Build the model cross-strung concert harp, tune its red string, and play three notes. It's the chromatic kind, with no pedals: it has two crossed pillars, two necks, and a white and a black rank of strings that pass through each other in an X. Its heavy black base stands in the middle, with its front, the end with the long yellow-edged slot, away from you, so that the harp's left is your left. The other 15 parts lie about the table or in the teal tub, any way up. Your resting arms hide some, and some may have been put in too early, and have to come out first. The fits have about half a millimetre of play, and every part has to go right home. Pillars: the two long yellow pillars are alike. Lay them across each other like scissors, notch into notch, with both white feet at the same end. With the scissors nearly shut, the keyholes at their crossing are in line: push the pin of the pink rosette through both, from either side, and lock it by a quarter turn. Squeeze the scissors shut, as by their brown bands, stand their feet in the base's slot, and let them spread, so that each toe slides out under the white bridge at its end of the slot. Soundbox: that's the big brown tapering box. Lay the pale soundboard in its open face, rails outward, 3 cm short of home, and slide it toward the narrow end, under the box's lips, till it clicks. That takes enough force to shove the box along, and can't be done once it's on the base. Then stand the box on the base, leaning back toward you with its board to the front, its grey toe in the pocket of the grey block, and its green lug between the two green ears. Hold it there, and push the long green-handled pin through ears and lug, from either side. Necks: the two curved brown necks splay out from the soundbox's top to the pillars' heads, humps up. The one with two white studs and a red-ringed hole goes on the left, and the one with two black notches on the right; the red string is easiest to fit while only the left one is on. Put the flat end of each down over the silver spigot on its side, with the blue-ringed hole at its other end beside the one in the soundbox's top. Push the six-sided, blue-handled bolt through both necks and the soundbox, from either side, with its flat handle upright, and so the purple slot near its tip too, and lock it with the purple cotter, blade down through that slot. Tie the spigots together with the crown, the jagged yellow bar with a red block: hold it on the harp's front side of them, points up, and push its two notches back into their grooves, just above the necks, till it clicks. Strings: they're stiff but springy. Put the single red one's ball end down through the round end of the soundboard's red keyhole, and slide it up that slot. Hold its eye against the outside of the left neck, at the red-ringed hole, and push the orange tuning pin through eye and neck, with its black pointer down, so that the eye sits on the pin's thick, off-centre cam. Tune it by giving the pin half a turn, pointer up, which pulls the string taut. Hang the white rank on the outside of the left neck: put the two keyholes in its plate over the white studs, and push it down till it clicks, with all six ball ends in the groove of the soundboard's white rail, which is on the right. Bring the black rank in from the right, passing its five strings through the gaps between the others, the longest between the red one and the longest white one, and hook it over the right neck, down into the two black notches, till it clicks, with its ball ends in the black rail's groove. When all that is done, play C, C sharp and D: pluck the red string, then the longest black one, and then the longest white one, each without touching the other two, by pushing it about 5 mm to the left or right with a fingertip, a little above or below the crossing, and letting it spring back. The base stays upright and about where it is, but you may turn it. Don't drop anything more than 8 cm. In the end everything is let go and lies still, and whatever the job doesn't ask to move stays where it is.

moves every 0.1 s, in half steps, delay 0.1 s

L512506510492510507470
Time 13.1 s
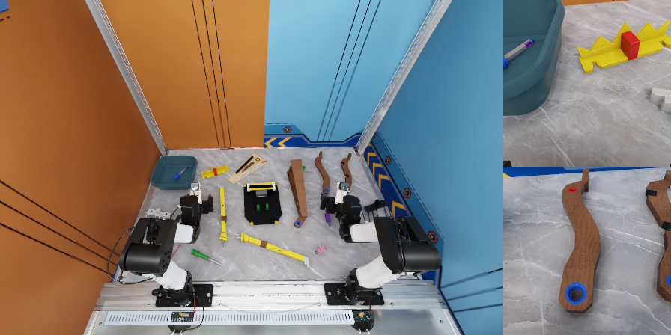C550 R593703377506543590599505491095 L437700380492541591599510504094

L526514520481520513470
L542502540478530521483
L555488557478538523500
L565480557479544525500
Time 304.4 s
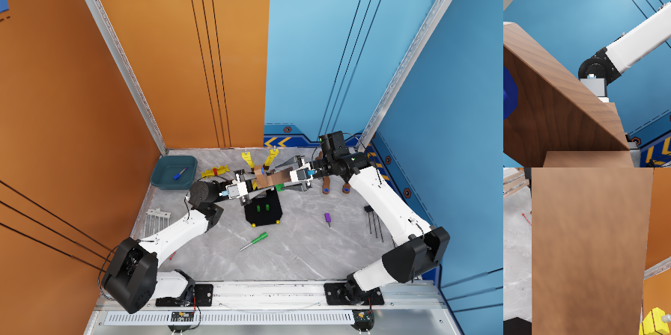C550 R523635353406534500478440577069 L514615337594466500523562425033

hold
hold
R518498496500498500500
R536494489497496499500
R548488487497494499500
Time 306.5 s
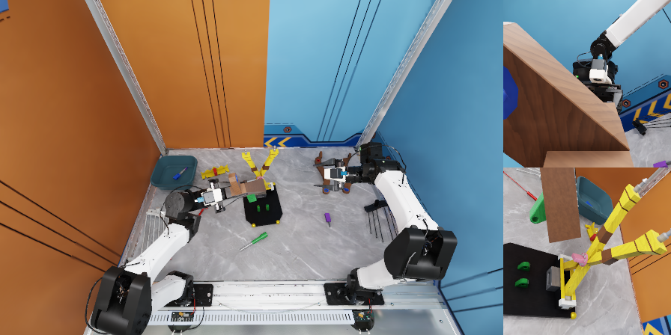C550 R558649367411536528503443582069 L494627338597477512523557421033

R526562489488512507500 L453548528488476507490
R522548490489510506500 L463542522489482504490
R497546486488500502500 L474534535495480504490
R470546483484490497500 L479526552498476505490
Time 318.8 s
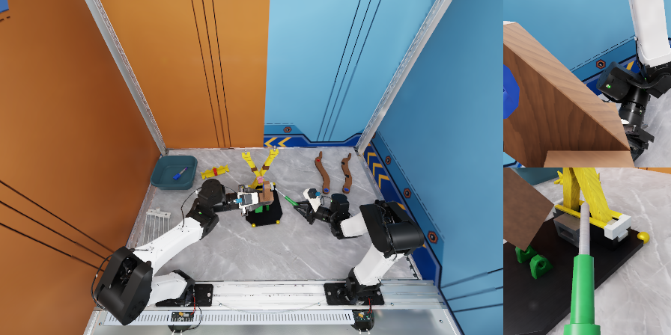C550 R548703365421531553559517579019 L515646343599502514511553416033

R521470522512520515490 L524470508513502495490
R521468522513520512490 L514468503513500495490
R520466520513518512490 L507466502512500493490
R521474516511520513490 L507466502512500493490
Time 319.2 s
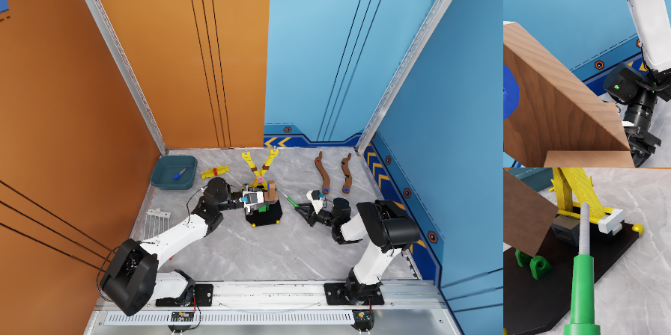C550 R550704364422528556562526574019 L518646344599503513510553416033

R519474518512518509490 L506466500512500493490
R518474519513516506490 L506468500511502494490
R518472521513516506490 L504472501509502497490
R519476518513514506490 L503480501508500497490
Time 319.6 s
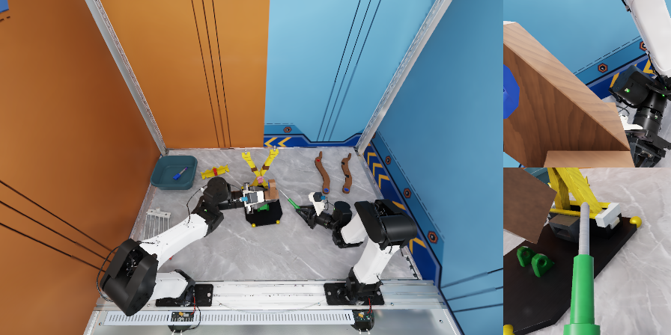C550 R551706362422527557563532571020 L518644344599500514511555417033

R519478518512514504490 L502492499
R516476522515512501490
R513470523517512500490 L499504498
R513470523519510499490 L498504501
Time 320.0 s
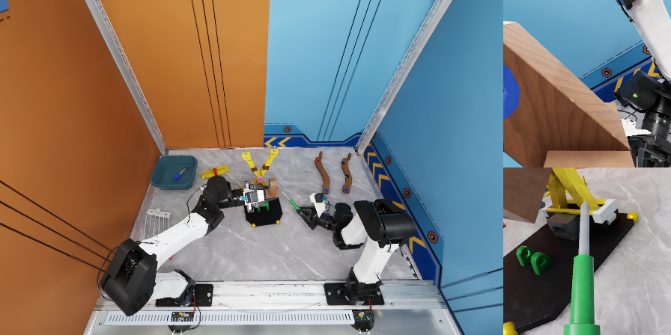C550 R551706361423527558564535569020 L519641344599499513511557419033

R513470523519510499490 L498504501
R513472523519510499490 L498504501
R512474521516510498490 L498504501
R508480516513508500490 L498504501
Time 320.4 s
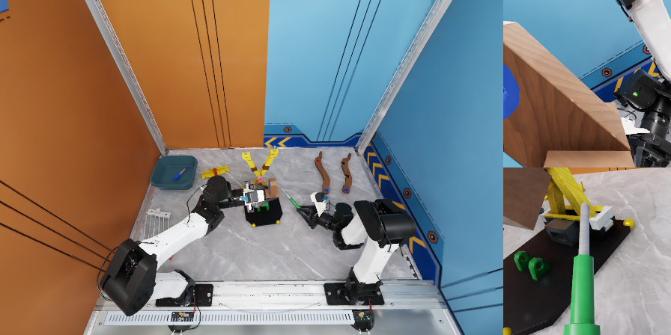C550 R552705363424525560565533569020 L519641344599499513511558419033

R506486511508504499490 L500504500
R502490506 L500504500
R501496502
hold
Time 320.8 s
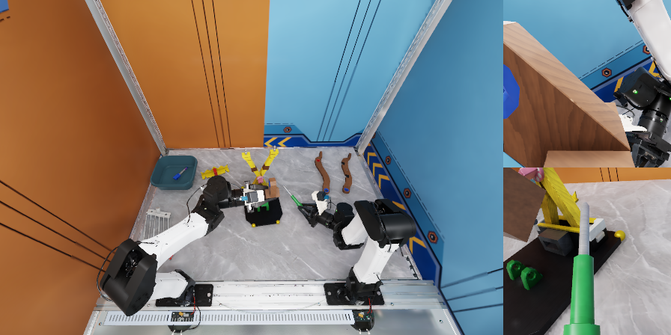C550 R553703364426522563567530568020 L519641344599499513511558419033

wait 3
L500512500500500500490
L499520498502500499490
L499530498
L499534498
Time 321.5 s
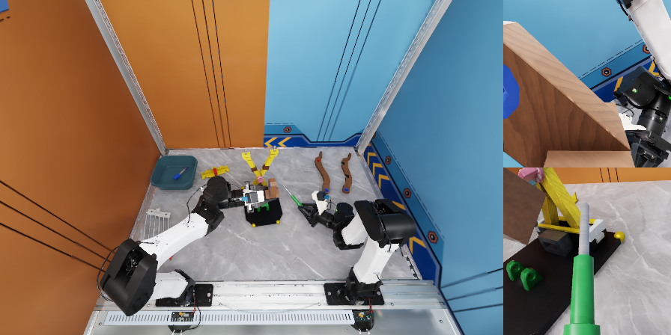C550 R553703364426522563567530568020 L519643344599499513511557419033

L500526500
L500520500
L502514499
L502516499
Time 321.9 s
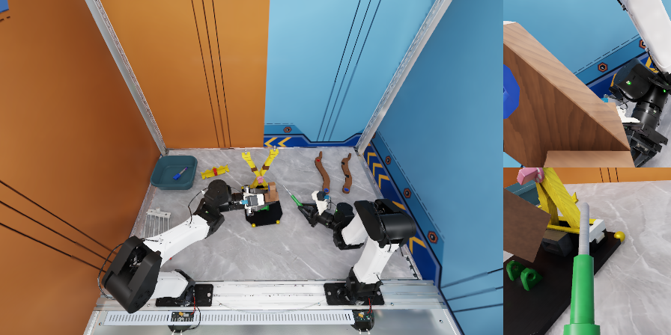C550 R553703364426522563567530568020 L519647344599500513511557418033

L502520499502500499490
L501520497
L501514497
L501510497
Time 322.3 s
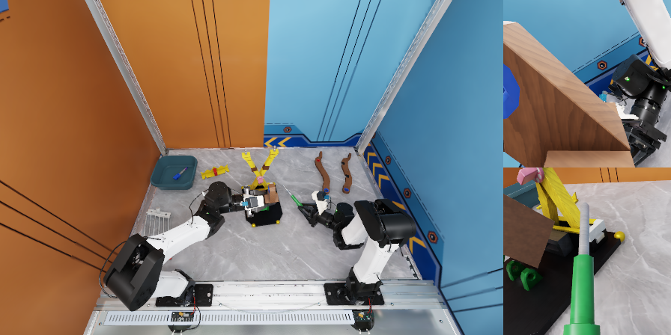C550 R553703364426522563567530568020 L519649344599500514511557418033

L501506497
L501506497
L501506497
L501506497
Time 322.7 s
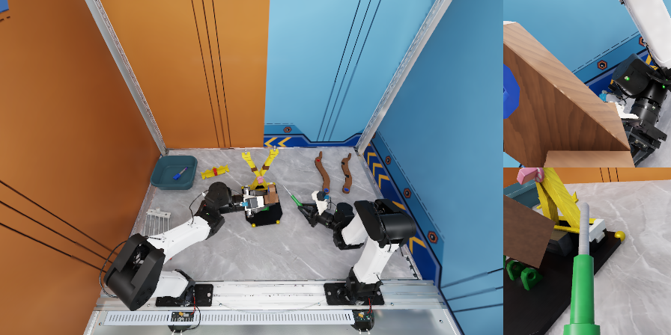C550 R553703364426522563567530568020 L519650344599500514512557419033

L501504497
hold
hold
hold
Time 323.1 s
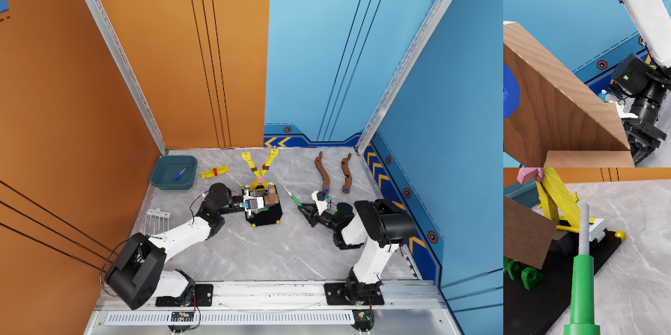C550 R553703364426522563567530568020 L519650344599499514512557419033

hold
hold
hold
L502506499502502499490
L502512499506502500490
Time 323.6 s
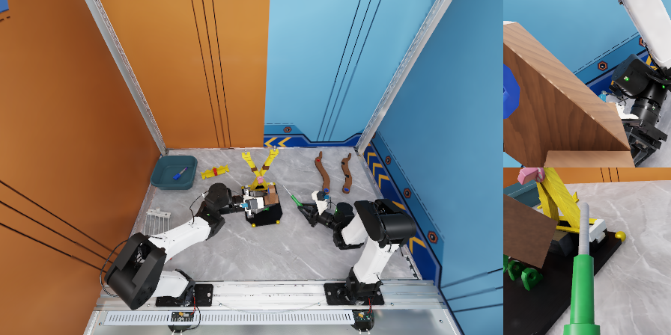C550 R553703364426522563567530568020 L519650344599499514512558419033

L501516497506502500490
L501516496509502501490
L501506496506502500490
L502506495506502500490
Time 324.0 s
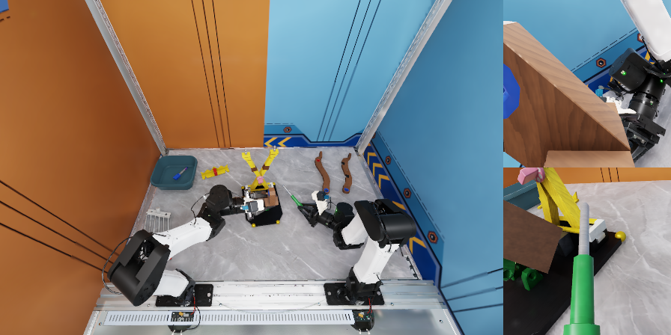C550 R553703364426522563567530568020 L519653344599500514511559420033

L503508497
L503512497
L501508497
hold
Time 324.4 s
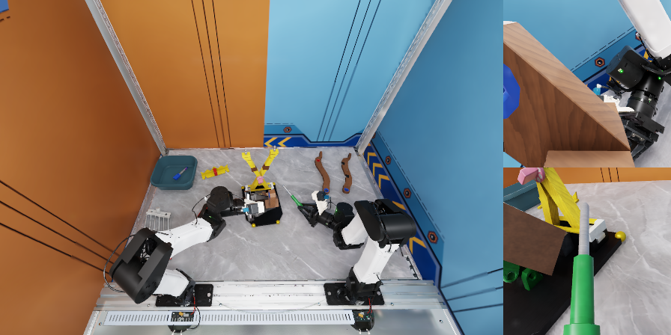C550 R553703364426522563567530568020 L519655343599500513510560421033

L499496498
L499496498
hold
hold
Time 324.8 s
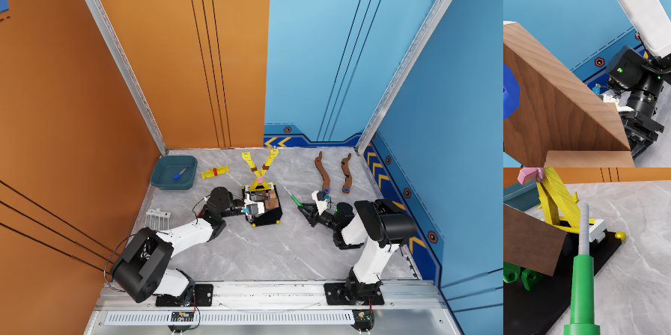C550 R553703364426522563567530568020 L519655343599499513511561421033

hold
L500504494505500502490
L502510487510500503490
L502510487507500502490
L500508489509500501490
L499508492509500501490
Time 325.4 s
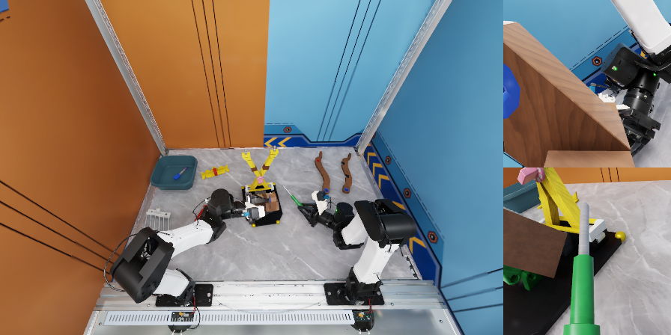C550 R553703364426522563567530568020 L520657342599500512509564423033

L498506494506498500490
L498506494506498500490
L501508496507498502490
L501508497505498502490
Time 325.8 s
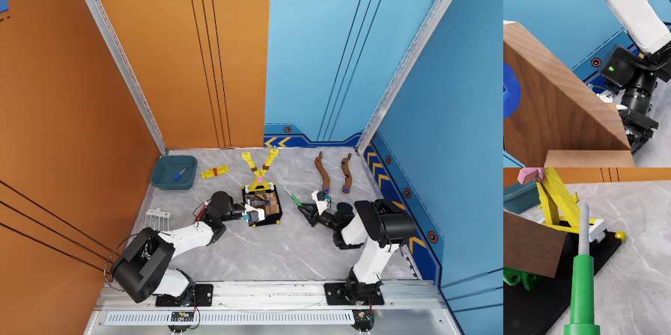C550 R553703364426522563567530568020 L520658340599499511509566425033

L500508500
L499502503506498500490
L499500504508496499490
L499496504508496499490
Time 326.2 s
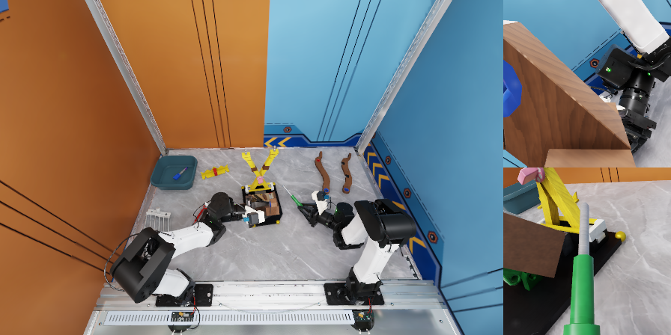C550 R553703364426522563567530568020 L520659339599499511508567426033

L500492506510496498490
L498492507508496499490
L498492507508496499490
L498492507508496499490
L498492507508496499490
L498492507508496499490
L500492506508496499490
L498492507508496499490
L498492507508496499490
L498492507508496497490
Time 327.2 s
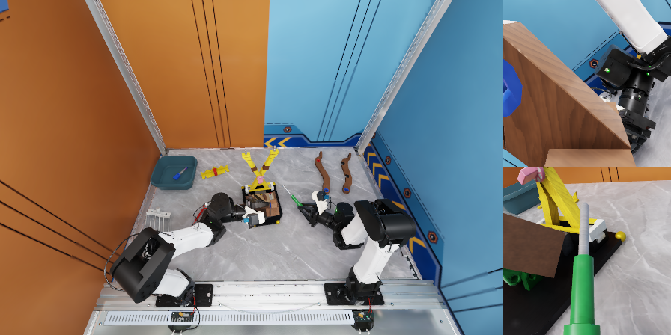C550 R553703364426522563567530568019 L520659339599499510508568427032

L498492507508496497490
L500492506508496497490
L500492506506498498490
L500492506506498498490
L500492506506498498490
L499492504506498498490
L498496505
L496502508501498497490
L495502508
L492500507
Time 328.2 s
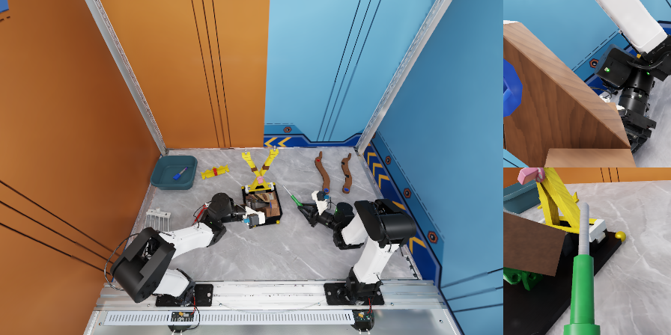C550 R553703364426522563567530568019 L520659339599500511508568428033

L489496506501498497490
L489496504
L491496505
L493496505503500497490
L496494506
L496492506
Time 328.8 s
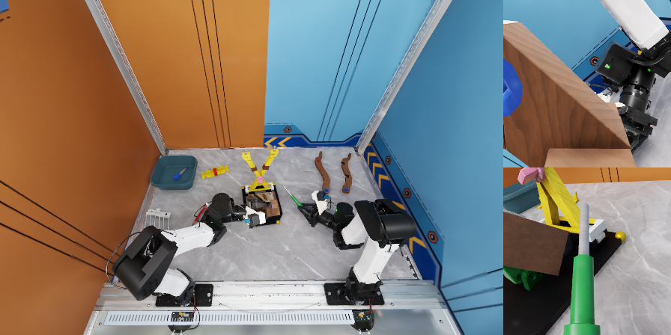C550 R553703364426522563567530568019 L520660339599500511508569428032

L495490504
L495488504
L494488502
L494488502
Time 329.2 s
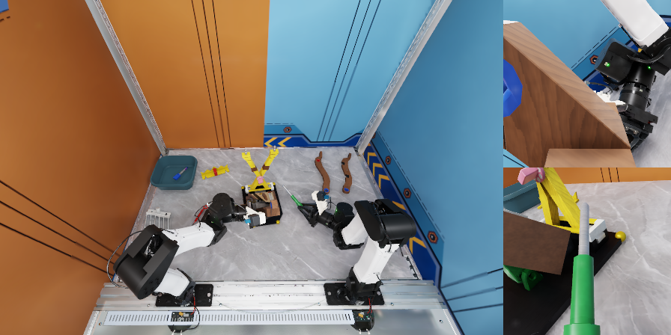C550 R553703364426522563567530568019 L520661340599500512508570429032

L494488502
L494488502
L496488501
L497490499
L499492498
L501492497
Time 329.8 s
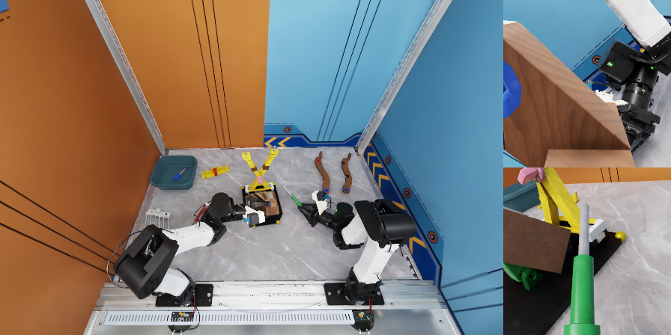C550 R553703364426522563567530568019 L520660340599499512509569428032

L501494496
L501494496
L501494496
L501494496
L501494497
L501494497
L501494496
L501494497
L501494497
L499496498506500498490
L498500501508500499490
L499502503508500499490
L499506503511500500490
L501504502511500500490
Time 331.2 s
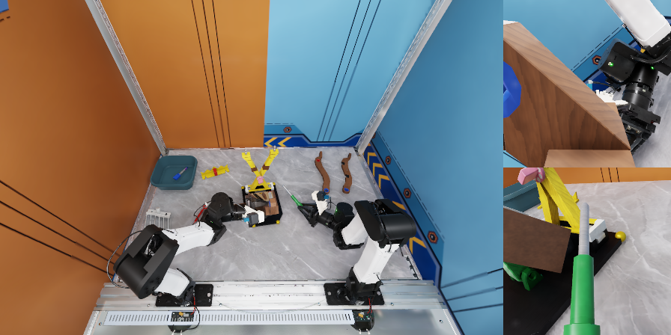C550 R553703364426522563567530568019 L519660341599499512509569428032

L500502500508500499490
L500502500506500500490
L500500500506500500490
R508512497495498491490 L500500500508498499490
R515524495492494484490 L498498501508498499490
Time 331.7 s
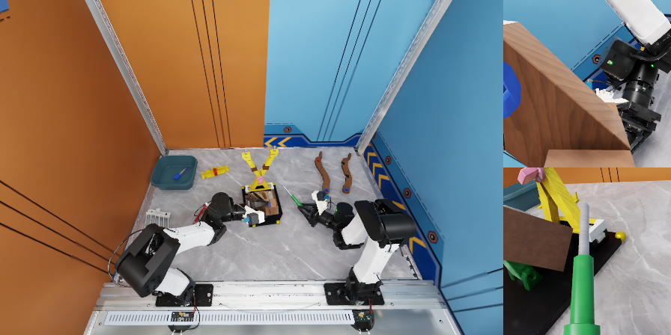C550 R553703364426522563567529568019 L519661341599499512509570429032

R528518494493492475490 L497496503506498498490
R536516493492492473490 L498492507
R538508482492490471490 L499494504506498498490
R537506474490488472490 L499496503506498498490
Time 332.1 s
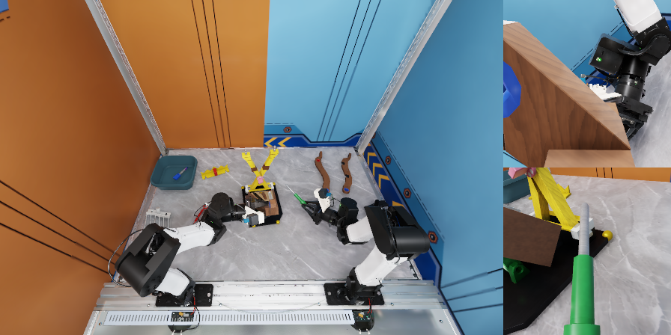C550 R557701366428528563569522569019 L519661341599500512509570430032

R534504460489484474490 L500498500508498499490
R532502452487482477490 L499498498508498499490
R526502444485480478490 L500496500506498498490
R520500437487478477490 L499494503
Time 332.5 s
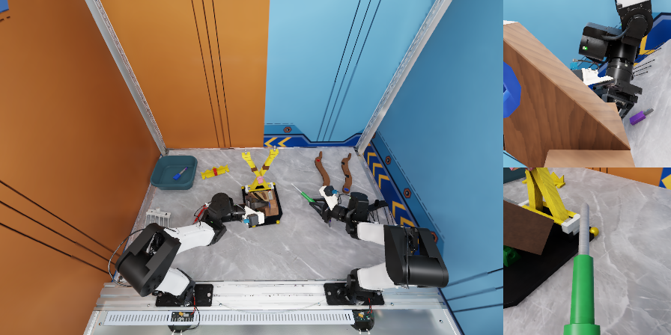C550 R566695365431536563569508572019 L519661341599500512509571430032

R511504447487470475490 L501494502
R504512458487462475490 L501496502504498499490
R494528472484456478490 L501496502
R488542479480450480490 L501496502
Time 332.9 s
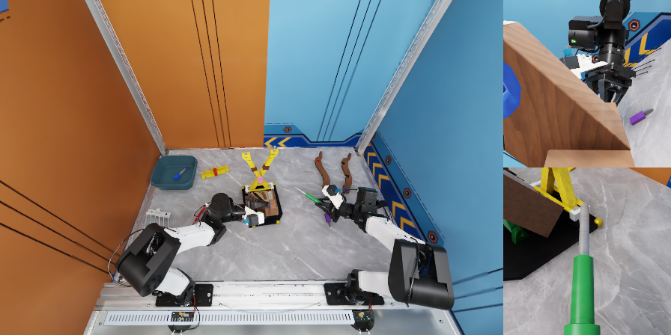C550 R569691362431544557563497578019 L519662341599500512509571430032

R482554479477448485490 L501496502
R480550480479446489490 L501496502
R472542482481444494490 L501494502
R467538486482444498490 L500494500
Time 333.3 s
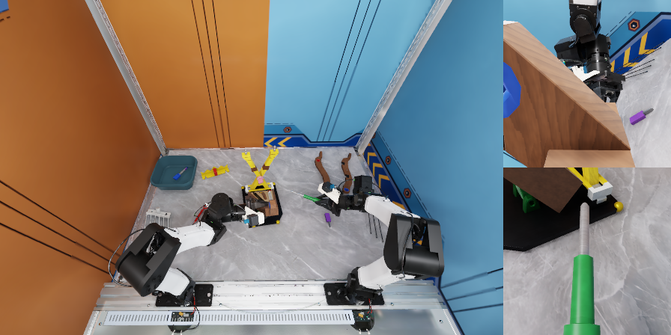C550 R570695366427556538541492591019 L519662341599500512508571430032

R458540490482442502490 L501494502
R452544492479442506490 L499494503
R450548493477446508490 L499494503
R450550491476448511490 L499494503
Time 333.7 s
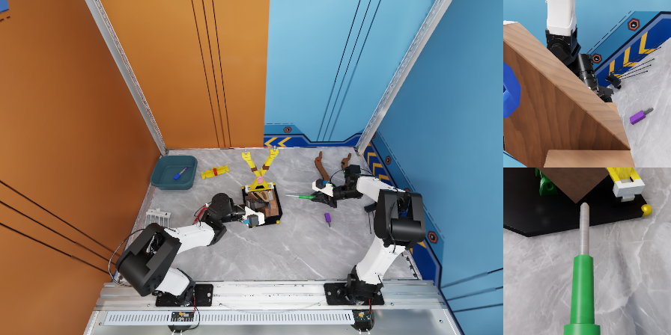C550 R567700374423561518515490598019 L519662341599500512508571431032

R453548483477456513490 L499494503
R456544480477464513490 L498494501
R468532469476476511490 L500494500
R466524466476484511490 L500494500
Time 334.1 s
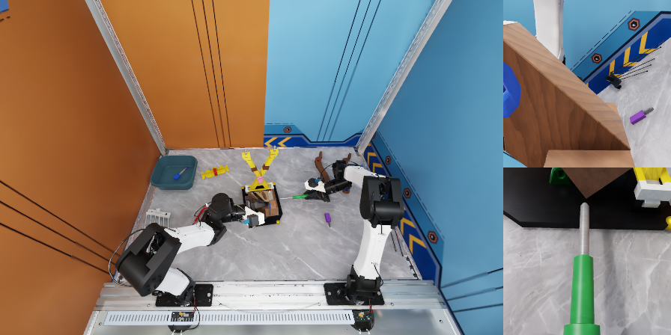C550 R561707379421561501493489599019 L519662341599500512509571431032

R466520466476492511490 L500494500
R465524468474494511490 L498494501
R470524470474496510490 L498494501
R473522472474498510490 L500494500
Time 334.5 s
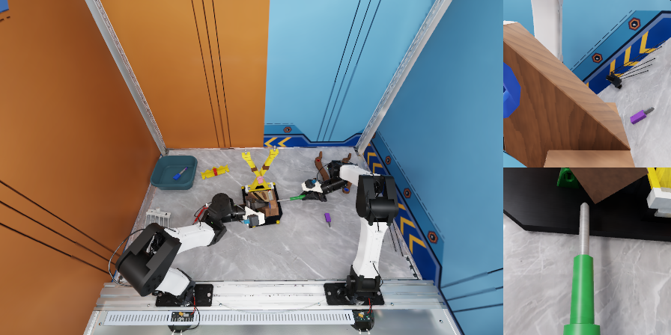C550 R559708379421561497488489599020 L520662341599500512509571431032

R474520469476500509490 L500494500
R471518468476500509490 L498494501
R470520464476500509490 L498494501
R470522460471500508490 L500494500
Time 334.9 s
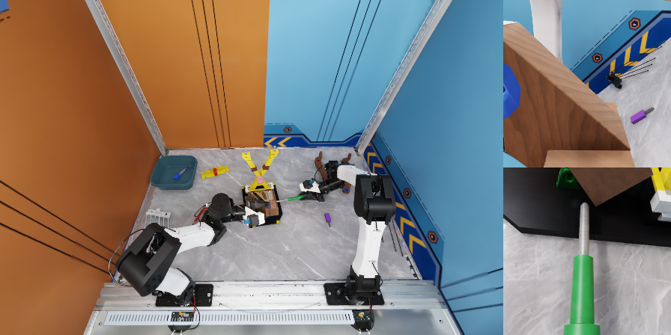C550 R556709380421561496486488598020 L519662341599500512509571431032

R476520458471502508490 L500494500
R483518459471502508490 L500494500
R486518461471502508490 L500494500
R488516462471502508490 L500494500
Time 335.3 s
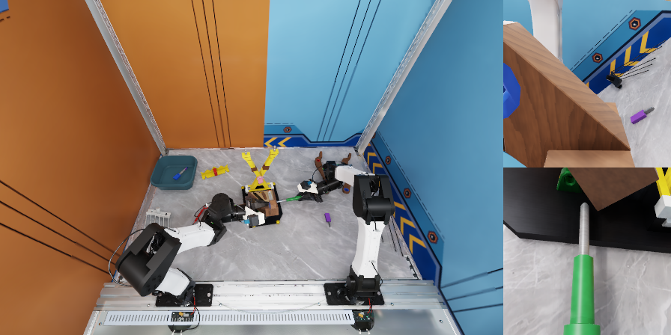C550 R554710379421561495485488598019 L519662341599500512509571431032

R488516462471502508490 L500494500
R488516462471502508490 L500494500
R489516464473502508490 L500494500
R492514467476502504490 L500494500
